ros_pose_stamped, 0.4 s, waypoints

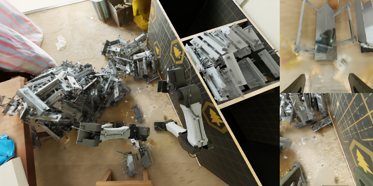R 273 -173 319, 48 0 -88, 0 -100 0, 92. L -120 -1 52, -64 -19 -75, -30 95 2, 73. Camera 68 6 887, 26 -2 -97, -1 -100 1
right_pose: {position: {x: 0.2727, y: -0.1735, z: 0.3194}, orientation: {x: -0.968, y: 0.000, z: -0.249, w: 0.001}}
right_gripper: {position: 0.0922}
left_pose: {position: {x: -0.1203, y: -0.0008, z: 0.0515}, orientation: {x: 0.144, y: -0.924, z: 0.045, w: 0.351}}
left_gripper: {position: 0.0728}

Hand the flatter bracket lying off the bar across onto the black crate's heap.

left_pose: {position: {x: -0.1549, y: -0.0145, z: 0.0303}, orientation: {x: 0.144, y: -0.924, z: 0.044, w: 0.352}}
left_gripper: {position: 0.0724}
